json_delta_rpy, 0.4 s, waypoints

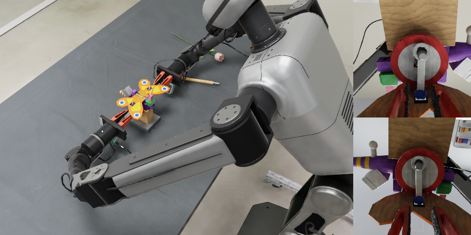R 432 -99 111, 6 100 0, -99 6 -9, 18. L 442 78 109, -9 -100 1, 99 -9 9, 18. Camera -115 694 983, 34 -58 -74, -86 -50 0

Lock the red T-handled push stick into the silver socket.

{"left": {"position": {"x": 2.1, "y": 10.8, "z": 0.0}, "rotation": {"roll": 0.5, "pitch": 0.0, "yaw": 0.4}}}
